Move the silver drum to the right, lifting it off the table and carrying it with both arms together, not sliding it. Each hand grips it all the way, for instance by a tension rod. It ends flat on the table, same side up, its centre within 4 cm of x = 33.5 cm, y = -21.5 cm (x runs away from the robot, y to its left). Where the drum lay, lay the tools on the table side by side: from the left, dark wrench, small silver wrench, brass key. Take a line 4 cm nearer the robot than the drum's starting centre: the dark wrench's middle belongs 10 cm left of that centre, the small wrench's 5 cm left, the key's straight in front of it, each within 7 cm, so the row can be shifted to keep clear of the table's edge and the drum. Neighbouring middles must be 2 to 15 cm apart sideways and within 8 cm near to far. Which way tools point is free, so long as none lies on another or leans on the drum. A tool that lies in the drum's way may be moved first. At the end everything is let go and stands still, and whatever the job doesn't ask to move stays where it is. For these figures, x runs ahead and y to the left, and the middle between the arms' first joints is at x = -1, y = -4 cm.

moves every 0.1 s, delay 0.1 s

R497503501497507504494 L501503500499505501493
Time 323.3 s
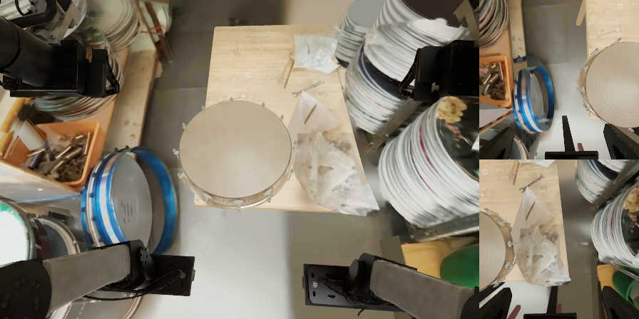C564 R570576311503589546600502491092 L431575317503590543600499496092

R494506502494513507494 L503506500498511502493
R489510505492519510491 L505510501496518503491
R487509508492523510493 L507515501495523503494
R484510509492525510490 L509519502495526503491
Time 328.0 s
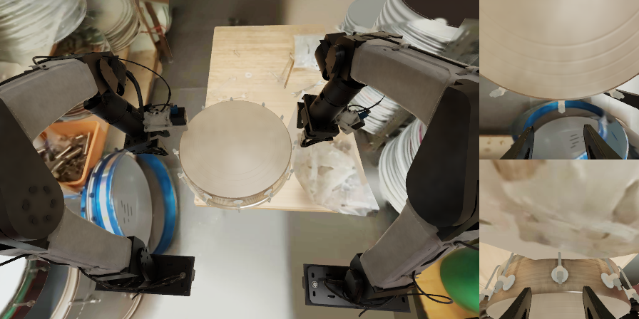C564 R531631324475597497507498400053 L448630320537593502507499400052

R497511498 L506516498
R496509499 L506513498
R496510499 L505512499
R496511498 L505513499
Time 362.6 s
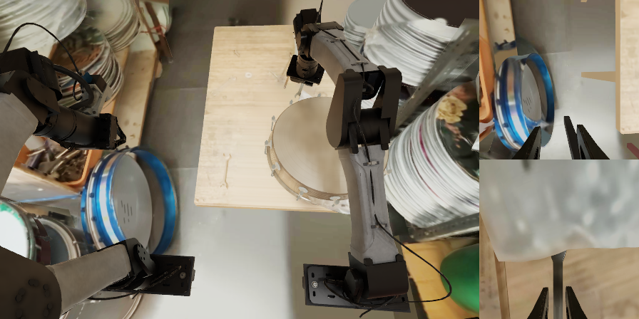C564 R545650390515592536592499462019 L423616317508593536600493495038

R500505497
R500506497
R501506497
R500506497
R500506497
R501506497
R501505497
R500506497
R501506497
R501506497
R500505497
R501505497
R501506497
R500506497
R500506497
R501506497
R500505497
R495498494
R491490491
R485485487
R481480484
R476466484
R471452488
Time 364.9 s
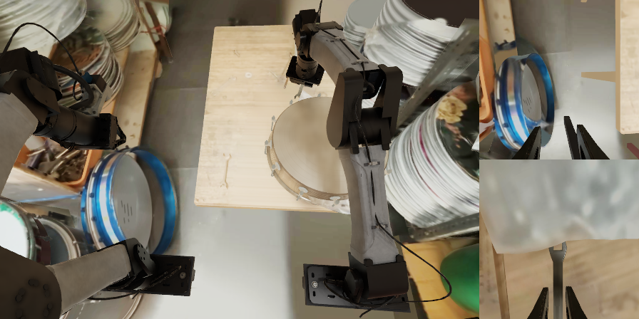C564 R544650387516593533592498462019 L423616317508593536600493495038

R461444491504501501490
R454440498510501502490
R451449493510501502490
R453451489509501503490
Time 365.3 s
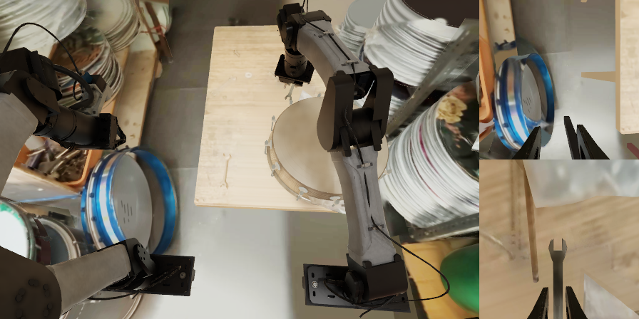C564 R533644382515595528593496464019 L423616317508593536600493495038

R458450487509502503490
R462454482509502502490
R463462478507502502490
R461466476507501502490
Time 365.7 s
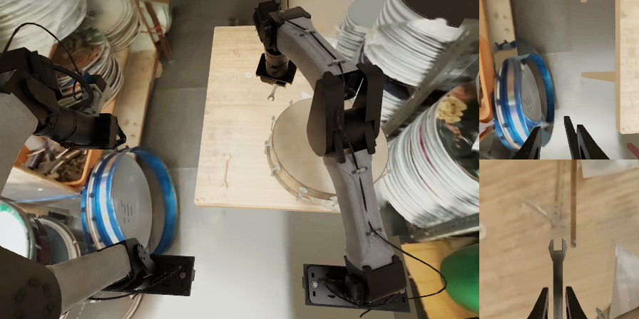C564 R519638377513594531594499466019 L423616317508593536600493495038

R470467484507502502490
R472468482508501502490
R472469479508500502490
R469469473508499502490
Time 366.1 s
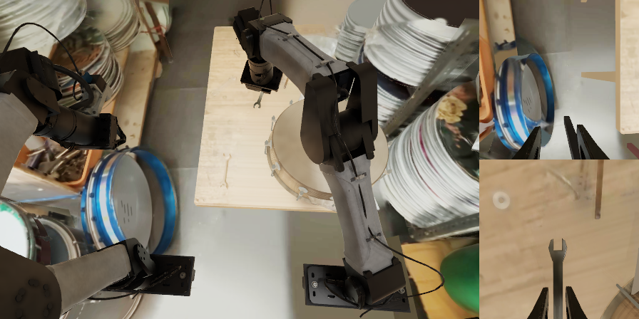C564 R509638370511594532595500468010 L423616317508593536600493495038

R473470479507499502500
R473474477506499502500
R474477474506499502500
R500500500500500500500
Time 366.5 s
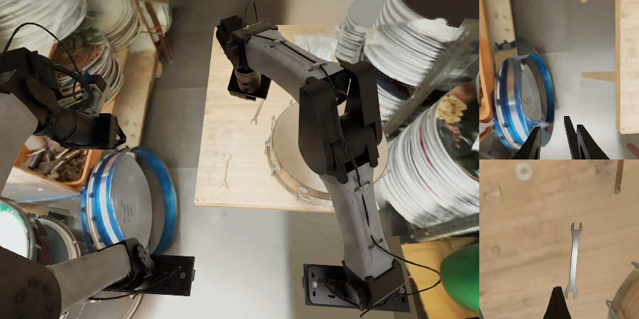C564 R501637362509594533596501472000 L423616317508593536600493495038

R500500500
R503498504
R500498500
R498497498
